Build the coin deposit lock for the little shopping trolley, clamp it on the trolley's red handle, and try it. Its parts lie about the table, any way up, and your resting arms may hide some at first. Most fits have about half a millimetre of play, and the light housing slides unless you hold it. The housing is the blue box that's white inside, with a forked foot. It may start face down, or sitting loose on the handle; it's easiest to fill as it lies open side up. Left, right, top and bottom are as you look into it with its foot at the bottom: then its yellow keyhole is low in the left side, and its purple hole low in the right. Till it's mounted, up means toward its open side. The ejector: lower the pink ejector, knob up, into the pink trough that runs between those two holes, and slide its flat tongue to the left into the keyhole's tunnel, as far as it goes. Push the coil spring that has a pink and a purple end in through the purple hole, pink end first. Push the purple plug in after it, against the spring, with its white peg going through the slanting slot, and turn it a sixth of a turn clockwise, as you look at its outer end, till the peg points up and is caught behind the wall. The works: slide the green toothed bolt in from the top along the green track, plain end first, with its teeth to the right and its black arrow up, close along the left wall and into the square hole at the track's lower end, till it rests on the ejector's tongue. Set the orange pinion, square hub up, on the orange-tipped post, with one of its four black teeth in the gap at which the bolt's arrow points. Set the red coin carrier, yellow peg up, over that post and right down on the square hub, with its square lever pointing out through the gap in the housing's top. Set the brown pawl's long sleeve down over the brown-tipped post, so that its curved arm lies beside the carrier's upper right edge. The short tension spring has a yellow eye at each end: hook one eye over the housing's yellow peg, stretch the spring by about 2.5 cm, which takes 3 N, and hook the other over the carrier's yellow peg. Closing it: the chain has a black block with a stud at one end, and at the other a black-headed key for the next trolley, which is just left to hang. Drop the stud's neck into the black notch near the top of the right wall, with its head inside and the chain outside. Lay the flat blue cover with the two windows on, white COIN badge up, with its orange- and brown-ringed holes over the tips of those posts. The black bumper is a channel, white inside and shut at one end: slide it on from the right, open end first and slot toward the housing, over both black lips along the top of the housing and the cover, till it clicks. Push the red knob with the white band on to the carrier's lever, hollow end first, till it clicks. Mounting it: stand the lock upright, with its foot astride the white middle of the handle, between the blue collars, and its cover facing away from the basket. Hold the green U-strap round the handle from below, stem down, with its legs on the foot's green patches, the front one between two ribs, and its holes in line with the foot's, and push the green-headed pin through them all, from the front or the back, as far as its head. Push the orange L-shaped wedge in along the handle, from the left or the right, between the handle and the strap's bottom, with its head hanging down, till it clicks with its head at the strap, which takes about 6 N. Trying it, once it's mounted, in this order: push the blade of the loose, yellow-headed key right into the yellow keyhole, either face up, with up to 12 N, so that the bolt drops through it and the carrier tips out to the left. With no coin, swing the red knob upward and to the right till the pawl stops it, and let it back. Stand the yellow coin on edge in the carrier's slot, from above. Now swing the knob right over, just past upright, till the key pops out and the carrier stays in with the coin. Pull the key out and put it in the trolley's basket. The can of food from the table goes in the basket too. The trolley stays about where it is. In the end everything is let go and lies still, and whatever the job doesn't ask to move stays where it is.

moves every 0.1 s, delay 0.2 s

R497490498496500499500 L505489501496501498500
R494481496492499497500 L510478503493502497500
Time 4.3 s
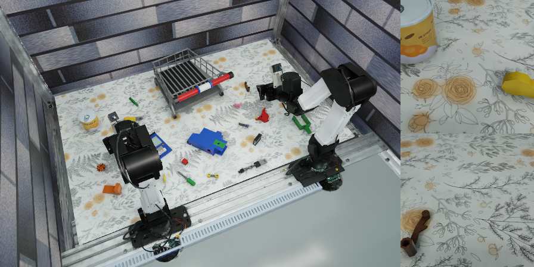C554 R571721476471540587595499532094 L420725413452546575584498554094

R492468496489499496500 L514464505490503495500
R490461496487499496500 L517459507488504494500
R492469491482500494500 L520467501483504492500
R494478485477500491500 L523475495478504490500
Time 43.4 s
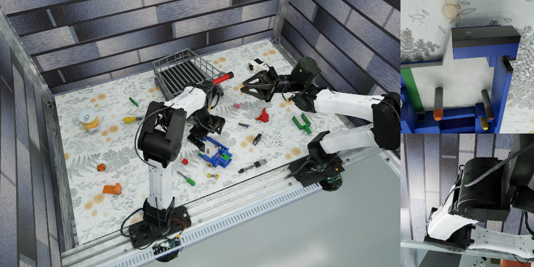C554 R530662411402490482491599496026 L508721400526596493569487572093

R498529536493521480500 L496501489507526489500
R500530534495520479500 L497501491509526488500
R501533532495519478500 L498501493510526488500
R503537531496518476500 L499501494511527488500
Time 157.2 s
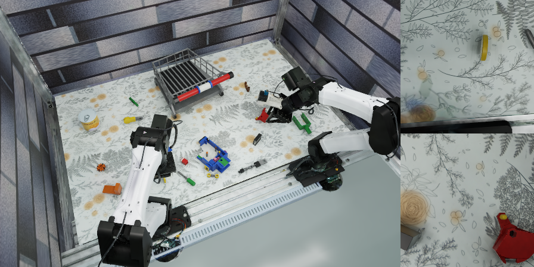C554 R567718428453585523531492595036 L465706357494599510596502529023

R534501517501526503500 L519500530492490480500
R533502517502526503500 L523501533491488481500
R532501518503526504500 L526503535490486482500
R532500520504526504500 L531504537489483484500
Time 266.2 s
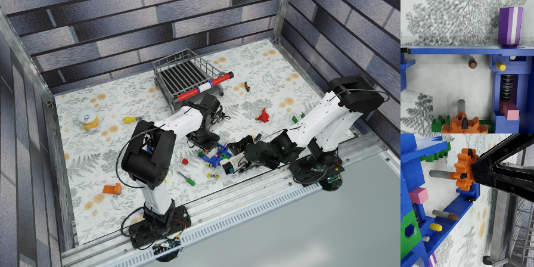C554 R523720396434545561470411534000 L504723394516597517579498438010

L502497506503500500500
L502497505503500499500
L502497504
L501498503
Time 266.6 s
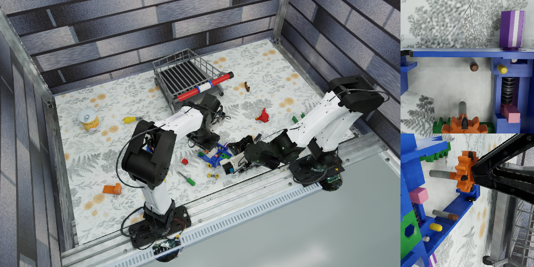C554 R523720396434545561470411534000 L504723395516597518579499438010

L501498502
hold
hold
hold
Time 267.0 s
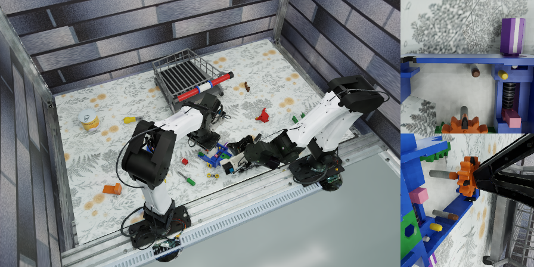C554 R523720396434545561470411534000 L505723396516597520579499438010

L500502500500502501500
L501505500500505501500
L501506501500506501500
L501506500500505501500
L500506499499504501500
L500505498
L499506497
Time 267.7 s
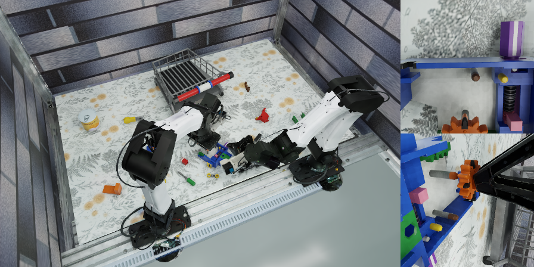C554 R523720396434545561470411534000 L505723397517596521577500436010

L499506497
L499505498
L499503498
hold
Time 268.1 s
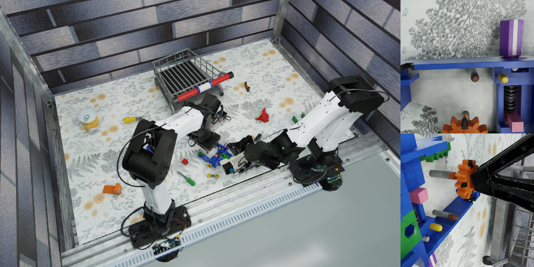C554 R523720396434545561470411534000 L505724396516597520576501435010

hold
hold
L500503501501500500500
L502505502
L502505502
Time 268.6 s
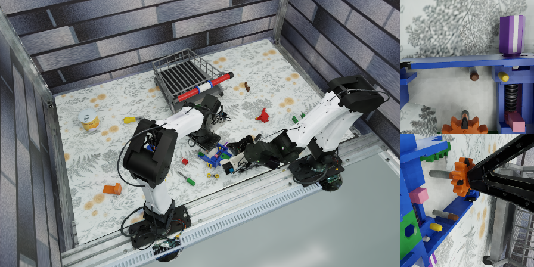C554 R523720396434545561470411534000 L505724396516597519575501434010

L502505503
L502507502501500499500
L502506501
L502507502
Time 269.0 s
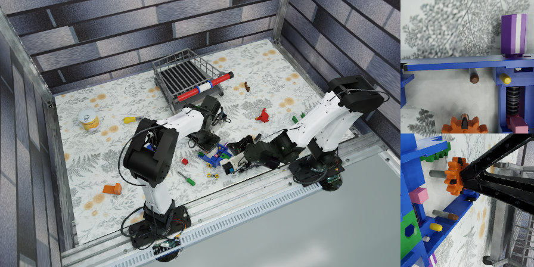C554 R523720396434545561470411534000 L505726396516597519575501434010

L502507502
L502506502
L501506502
L502506502
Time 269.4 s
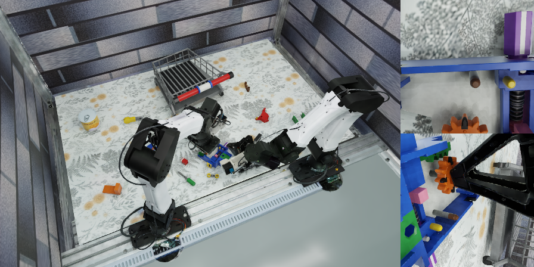C554 R523720396434545561470411534000 L505729396516597519575501434010

L501506502
L501507501
L501507501
L500506500
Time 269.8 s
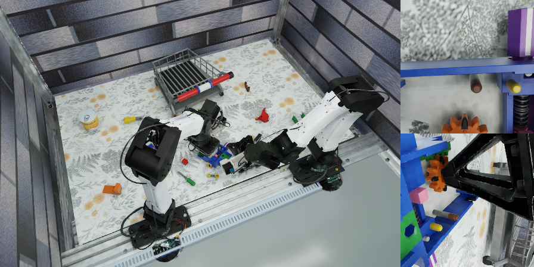C554 R523720396434545561470411534000 L505731396516597520575501434010

L500504500
L500502500
L500500500
hold
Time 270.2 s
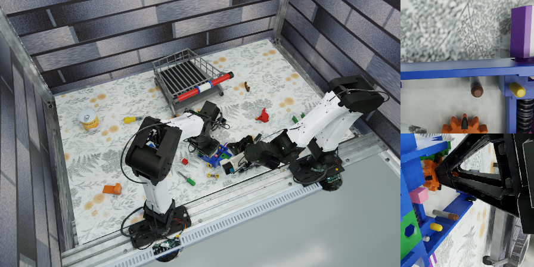C554 R523720396434545561470411534000 L505732396516597520575501434010

L500499500
hold
L500499500500500500506
L500499500500500500506
L500499500500500500505
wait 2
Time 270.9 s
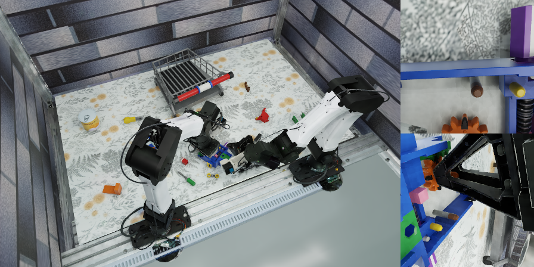C554 R523720396434545561470411534000 L505732396516597520575501434016

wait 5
R515500500495505502525
R531499499490511503525
R530498500491511503518
R531497508489515504500
R531499515488519504500
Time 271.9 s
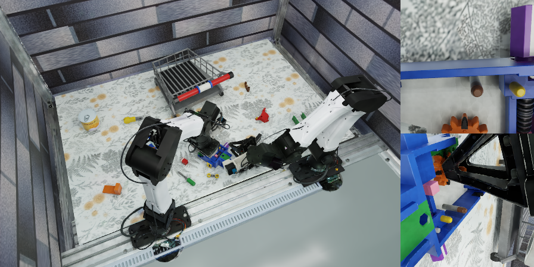C554 R528720394435548559473413542024 L505732396516597520575501434016

R531497518486521505500
R529494519485523507500
R525492520484524508500
R523492520484524508500
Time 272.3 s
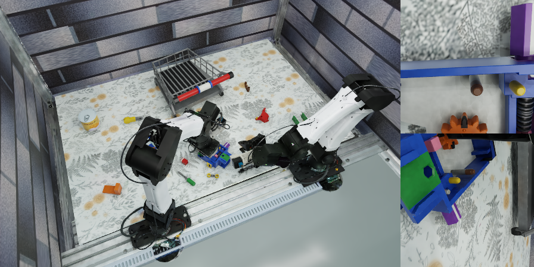C554 R537721397444555562483419556024 L505732396516597520575501434016

R523493520483524508500
R522493518483523507500
R521493518484523508500
R520493517484523508500
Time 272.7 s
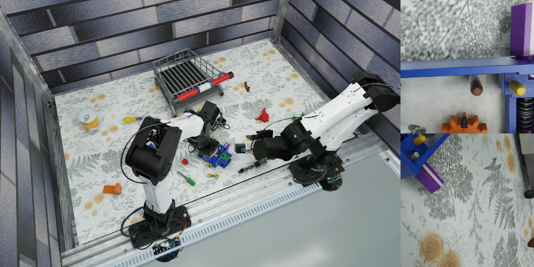C554 R544719403455561565504428570024 L505732396516597520575501434016

R519493517485523508500 L498488498
R518492517485523508500 L497478496
R516492516486522508500 L491469486500498504500
R516492516487521508500 L487466477500497508500
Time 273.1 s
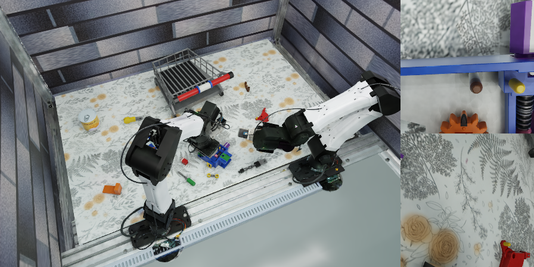C554 R549718409466568565526440576024 L504731395516597519575501434016

R512493511490516506500 L486475475498496509500
R512492511490517507500 L484486472497494515500
R512491513489518507500 L483494473498491520500
R513490516488522508500 L484497474501490524500
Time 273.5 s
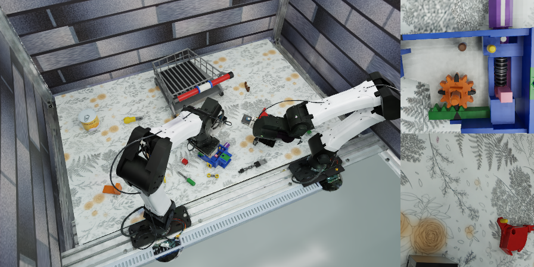C554 R553718413474573563544450575024 L502721389510597520575506434016

R513489516488523509500 L484496478504489525500
R513490515488523509500 L483496485508488526500
R514491515489523508500 L484497489511488526500
R514491515489523508500 L486499493514490526500
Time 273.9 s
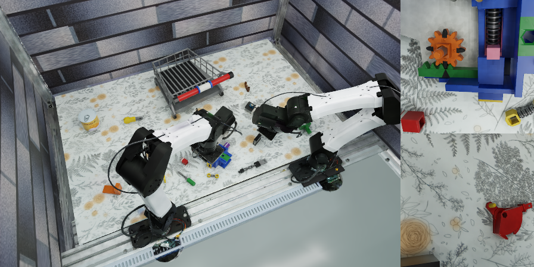C554 R557716419483578560564463567024 L502720381489597522575523437016

R513491515489523508500 L487498496516491525500
R512491514489523508500 L491496502519493523500
R511491514490523507500 L494495506522495522500
R510491513490523507500 L498495509524498520500
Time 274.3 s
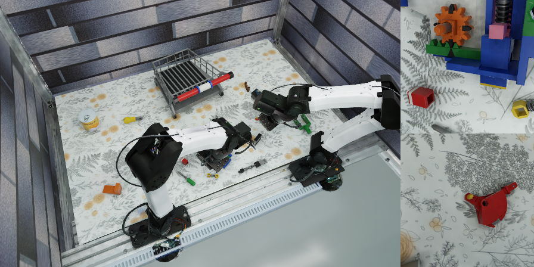C554 R562714424491583555582475552024 L502721378466589531569546444016

R511491514490523507500 L501496512525500519500
R511491514490524507500 L508499520526502517500
R510491513491524507500 L515502527527504515500
R508491513491524507500 L511500523522503510500
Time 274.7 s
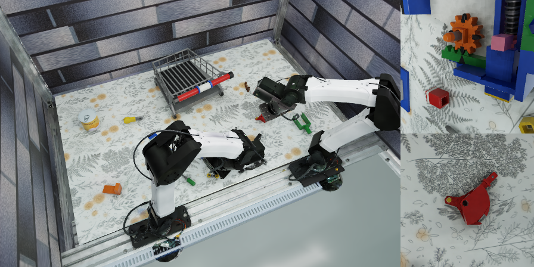C554 R565712430498588548594485532024 L504722379453574548558567454016

R508491513491525507500 L506497517516501505500
R508490513492525507500 L501493511511500502500
R507490513492525506500 L499494507508500502500
R506490513492525506500 L498496505506500502500
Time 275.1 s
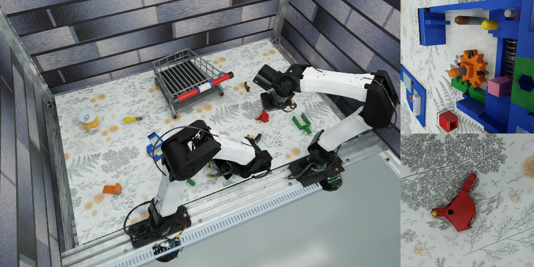C554 R566710435503591541599493508024 L507724384449563559552577462016

R505490514492526505500 L498497504504500503500
R501490515492526505500 L498498503503500503500
R498491515492525505500 L498500501
R499493510494519504500
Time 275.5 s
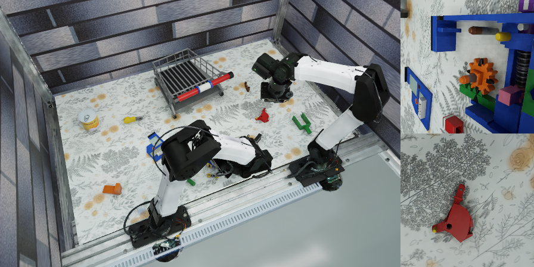C554 R567708441507594533598498483024 L507723385449560561551579466016

R501499506495513502500
R503504504497509501500
R502506505497507500500
R501505506498506500500
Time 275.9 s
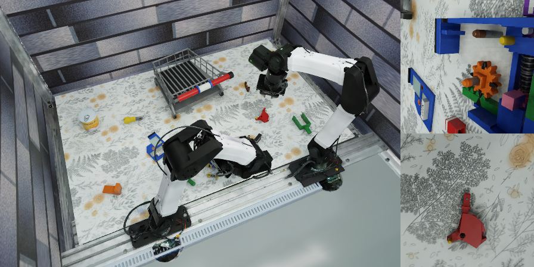C554 R565708444509596527595501468024 L507723385448559562551580467016

R500504507499505501500
R499503508500505501500
R499502509500504501500
R499503509500504501500
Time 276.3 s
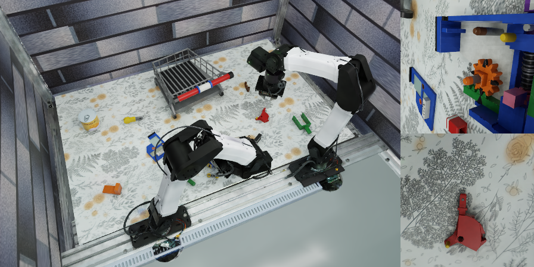C554 R565711445510596524593500463024 L507723385448559562550580466016

R500500507500503501500
R501497506
R501496504
R501496504
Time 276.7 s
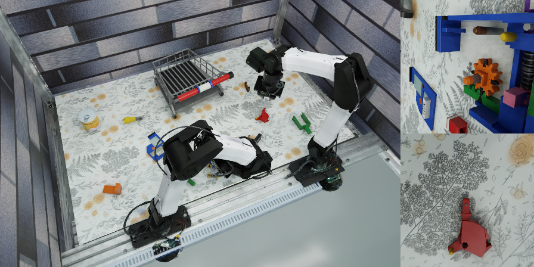C554 R564713446510597524592500461024 L507723385448559562550580466016

R501496503
R502496503
R502496502
R502498501
hold
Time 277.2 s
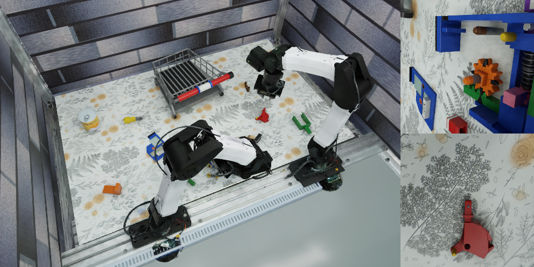C554 R564712447509597524592501460024 L507723385448559562550580466016

hold
hold
R499513507501499501500
R497526514503499502500
R500539515
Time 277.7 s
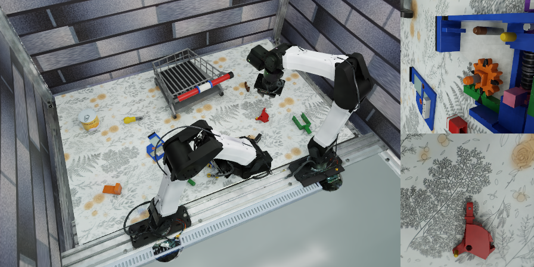C554 R565712448509596525592501460024 L507723385448559562550580466016

R501543513
R499531511502498502500
R497524511502498502500
R497522509502497502500
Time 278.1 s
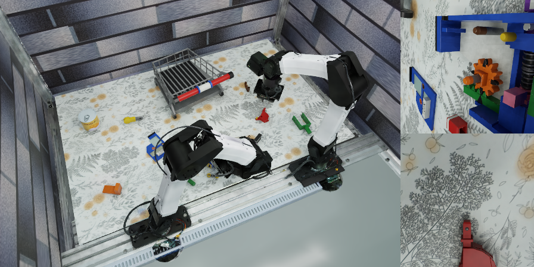C554 R566723451510597524591501458024 L507723385448559562550580466016

R500524506
R502523503
R502518502500498500500
R501515501
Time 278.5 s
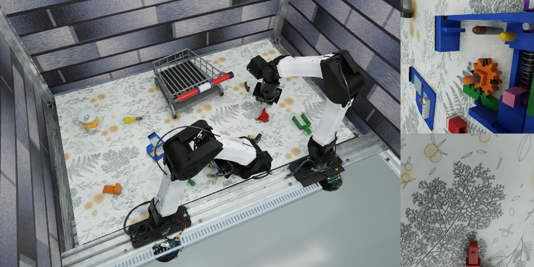C554 R566729453509596525591502459024 L507723385448559562550580466016

R502514500499498499500
R503515498
R504514497
R505514496498499499500
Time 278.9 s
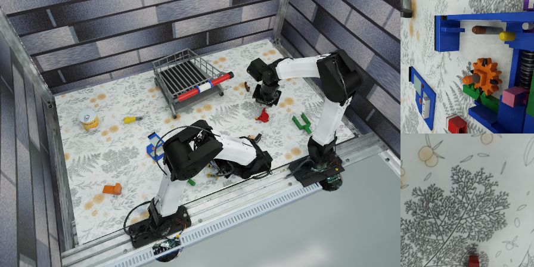C554 R567732454509596525591502459024 L507723385448559562550580466016

R504511497
R502509498
R501507497
R501506497
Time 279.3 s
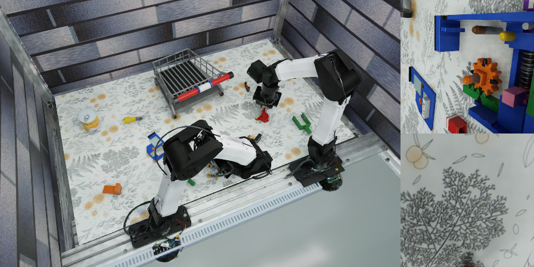C554 R567734454510597524591501458024 L507723385448559562550580466016

R501506496
R501505496
R502505496
R501503498
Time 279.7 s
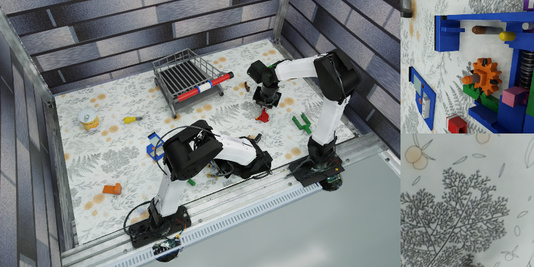C554 R568735453510597523591501459024 L507723385448559562550580466016

hold
hold
hold
hold
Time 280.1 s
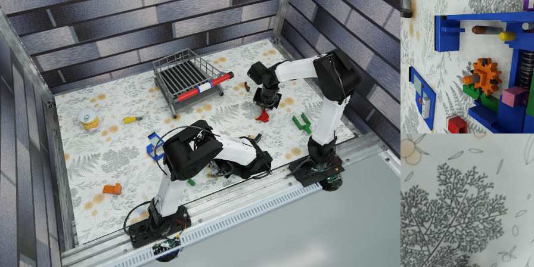C554 R568736453510597523591500460024 L507723385448559562550580466016

hold
R500500499500500499481
R500500499500500499481
R500500500500500499491
hold
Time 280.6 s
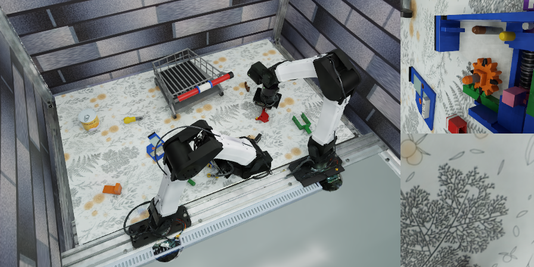C554 R568736453510597523592500460008 L507723385448559562550580466016

hold
hold
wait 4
R501480498500499500500
R501460495500497500500
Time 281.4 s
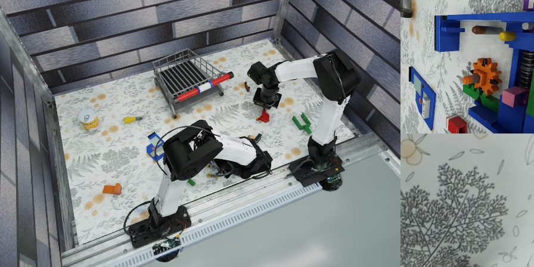C554 R568736453510597523592500460008 L507723385448559562550580466016

R491454486501490500500
R482453478502483502500
R483467477502483501500
R480477476500482500500
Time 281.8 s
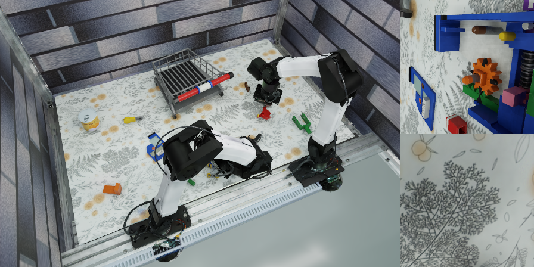C554 R565726451509597524594500466008 L507723385448559562550580466016

R474480478500480501500
R474481482501482502500
R470479482502481503500
R467479481502481504500
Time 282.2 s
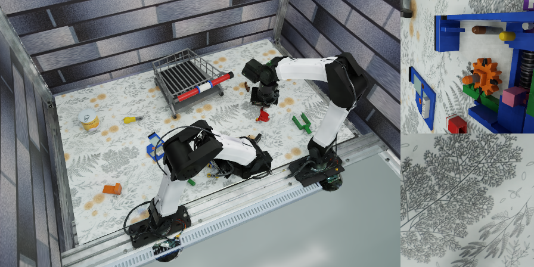C554 R559723443507597523599497485008 L507723385448559562550580466016

R468479483502483504500
R466481481501482504500
R465483480501481504500
R467486480500482503500
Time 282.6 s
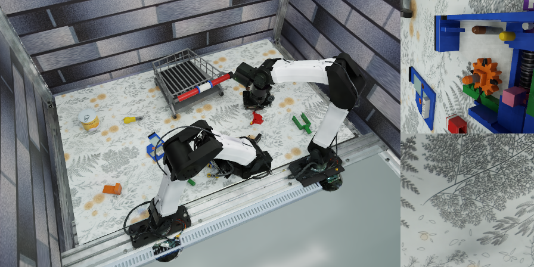C554 R550720437502597525600498502008 L507723385448559562550580466016

R465489478499481503500
R463490477499481503500
R464490477499482503500
R462490475499481503500
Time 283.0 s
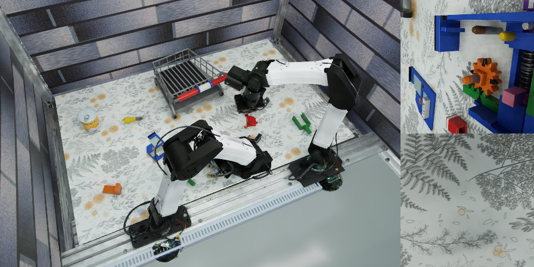C554 R540717431498597525598497521007 L507723385448559562550580466016

R462491475499481503500
R464491476499482503500
R462492475499481503500
R461492474499481503500
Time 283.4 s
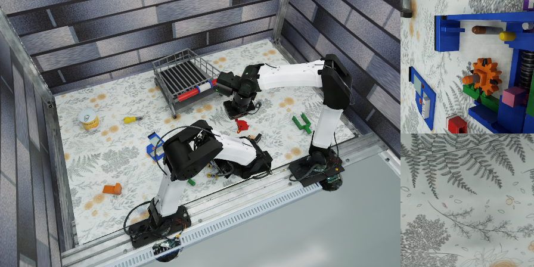C554 R529717424493597524592497539007 L507723385448559562550580466016

R461492474499481503500
R461493473498481503500
R460494473498480503500
R460495474498481503500
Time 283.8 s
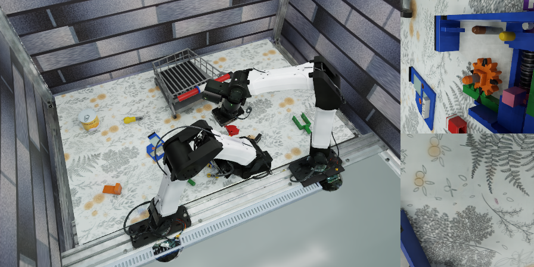C554 R518716416489597523584497555007 L507723385448559562550580466016

R459497475498481503500
R461498477498482503500
R465498480498484503500
R470498483498486503500
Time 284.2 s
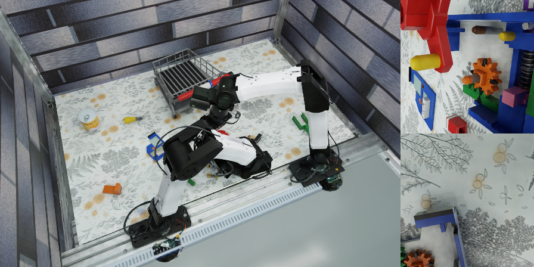C554 R506718410485597520573497569007 L507723385448559562550580466016

R477496486498489503500
R483499490498492503500
R488502492498494503500
R490503493498496503500
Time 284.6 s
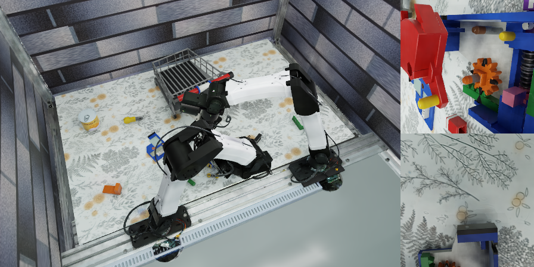C554 R499720407483597519566497575007 L507723385448559562550580466016

R489504493498496504500
R489504493498496504500
R489505492498496504500
R491507492498497503500
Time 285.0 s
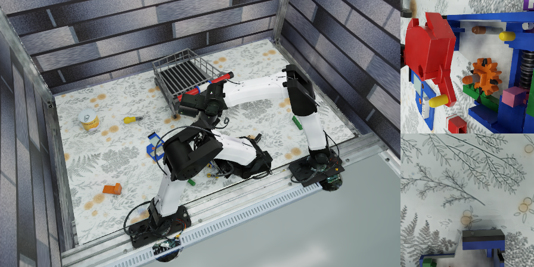C554 R498721407483597519564497577007 L507723385448559562550580466016

R492507492498497502500
R493504493498497502500
R494501494498497503500
R494498494498497503500
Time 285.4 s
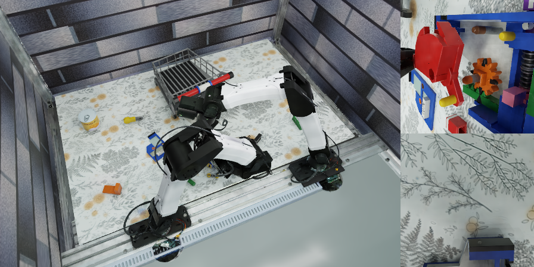C554 R497724407483597518563496577007 L507723385448559562550580466016

R495497494498498503500
R495497494498498503500
R495497494498498503500
R496498494498498503500
